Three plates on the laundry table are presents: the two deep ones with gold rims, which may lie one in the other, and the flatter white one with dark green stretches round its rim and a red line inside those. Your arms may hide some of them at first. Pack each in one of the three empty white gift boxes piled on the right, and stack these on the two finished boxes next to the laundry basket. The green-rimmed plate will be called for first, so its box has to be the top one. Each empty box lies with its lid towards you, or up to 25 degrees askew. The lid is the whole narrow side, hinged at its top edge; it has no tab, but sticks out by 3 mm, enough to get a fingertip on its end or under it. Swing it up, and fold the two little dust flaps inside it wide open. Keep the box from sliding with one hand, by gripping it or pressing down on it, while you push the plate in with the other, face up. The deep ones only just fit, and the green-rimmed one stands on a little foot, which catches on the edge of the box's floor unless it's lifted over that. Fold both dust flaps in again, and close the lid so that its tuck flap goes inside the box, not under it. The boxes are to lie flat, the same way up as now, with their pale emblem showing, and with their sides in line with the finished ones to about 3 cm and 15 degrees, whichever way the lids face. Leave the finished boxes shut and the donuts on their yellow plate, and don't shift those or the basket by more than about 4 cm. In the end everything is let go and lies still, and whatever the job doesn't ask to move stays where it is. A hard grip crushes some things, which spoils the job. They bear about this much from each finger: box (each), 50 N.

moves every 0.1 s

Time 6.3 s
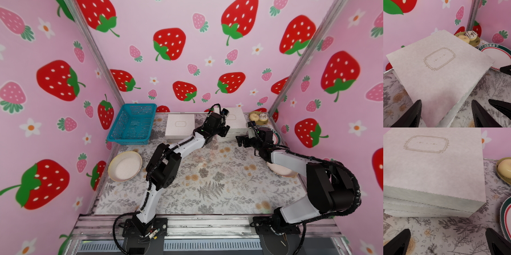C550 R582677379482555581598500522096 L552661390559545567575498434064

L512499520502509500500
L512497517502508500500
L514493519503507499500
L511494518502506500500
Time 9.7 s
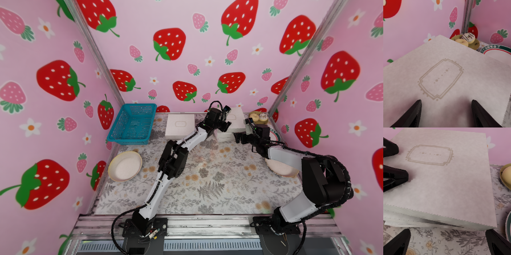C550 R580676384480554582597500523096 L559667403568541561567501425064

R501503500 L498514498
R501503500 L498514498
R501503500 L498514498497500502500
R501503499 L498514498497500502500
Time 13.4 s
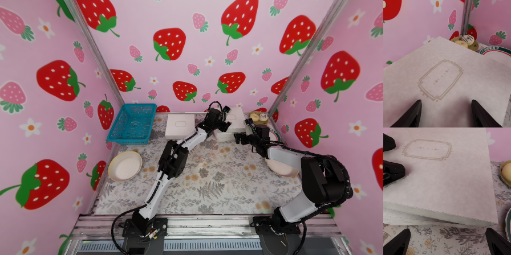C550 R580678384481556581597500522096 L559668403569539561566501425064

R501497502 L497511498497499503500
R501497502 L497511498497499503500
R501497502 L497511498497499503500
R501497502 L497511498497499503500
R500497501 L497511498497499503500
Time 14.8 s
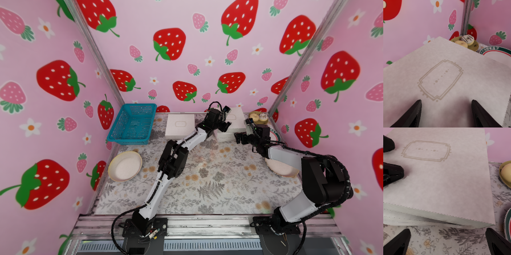C550 R581677384481555581597500522096 L559668403569539561566501425064

R499497501 L497511498497499503500
L497511498497499503500
L497511498497499503500
L497511498497499503500
L496511499497499503500
L496511498497499503500
L497511498497499503500
L497511498497499503500
L497511498497499503500
L497511498497499503500
L497511498497499503500
L497511498497499503500
L496511498497499503500
R500501499 L497511498497499503500
R499501499 L497511498497499503500
R499502499 L497511498497499503500
R500502499 L496511499497499503500
R500502499 L496511498497499503500
R500502499 L497511498497499503500
R500502499 L497511498497499503500
R500502499 L497511498496499503500
R500502499 L497511498496499503500
R500502499 L497511498497499503500
L497510498497499503500
R499502499 L497510498497499503500
L497511498497499503500
L497511498497499503500
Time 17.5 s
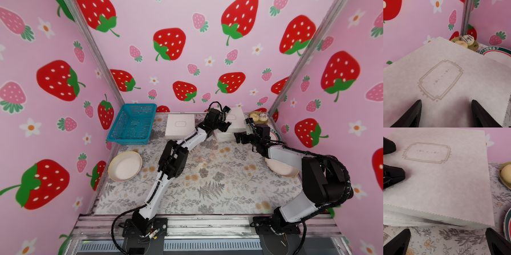C550 R581677384481555581597500523096 L559668403569539561566500425064

L497511498496499503500
L497511498497499503500
L497511498497499503500
R500500500500500499491 L497511498497499503500
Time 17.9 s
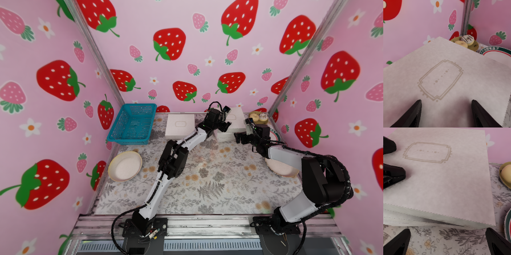C550 R581677384481555581597500523094 L559668403569539561566500425064

R500500500500500499491 L496511498496499503500
R501500500500500499493 L497511498496499503500
L497511498497499503500
L497511498497499503500
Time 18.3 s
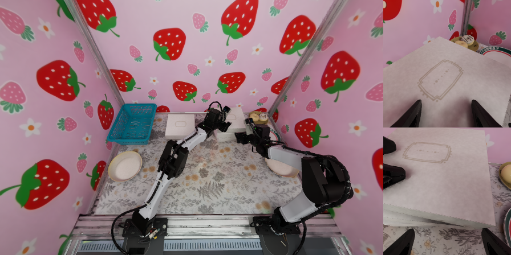C550 R581677384481555581597500522085 L559668403569539561566500425064

L497511498497499503500
L497511498497499503500
L497511498497499503500
R500500500500500500491 L496511498497499503500
R500500500500500500491 L497511498497499503500
R500500500500500500484 L497511498497499503500
R498500499500499501489 L497511498497499503500
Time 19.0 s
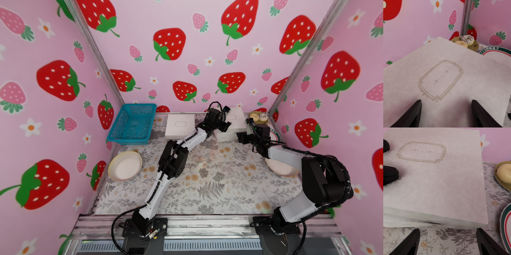C550 R582677384485555582598498520069 L559668403569539561566500425064

R496500499500498501494 L497511498496499503500
R493500498500497501500 L496511499496499503500
R493500498500497501500 L497511498497499503500
R493500499500497501500 L497510498497499503500
R494500499500497501500 L498510498497500503500
R494500499500497501500 L497511498497499503500
R494500498500497501500 L497511498497499503500
R494500498 L497511498497500503500
R494500497 L497511498497499503500
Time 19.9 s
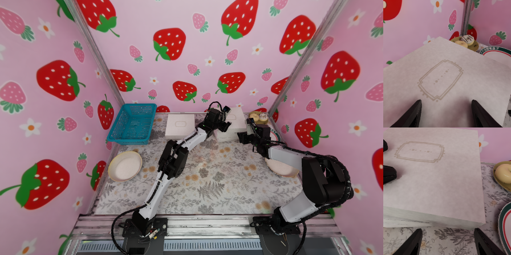C550 R583677384485555582598498520067 L559668403569539561566500425064

R494500495 L497511498497500503500
R494500494 L498511497497500503500
R494500493 L497511498497500503500
R495499493 L498511497497500503500
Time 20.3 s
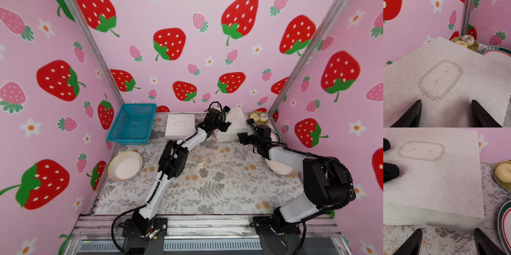C550 R583676383485555582598498520066 L559668403569539561566500425064

R494499493 L498511497496500503500
R494500494 L498511497497500503500
R494500495 L498511497497500503500
R494501496499498501518 L498511497497500503500
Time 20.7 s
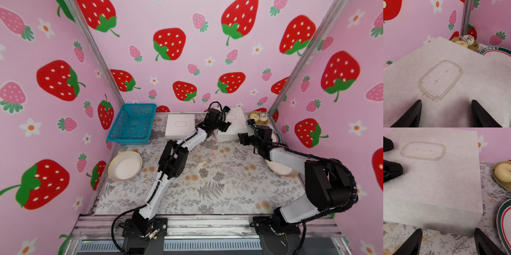C550 R582676381484554582598498521070 L559668403569539561566500425064

R494501497499498501518 L498511497497500503500
R497502501499500501520 L498511497497500503500
R502502504499501500511 L498511498497500503500
R504503508499502500506 L498511497497500503500
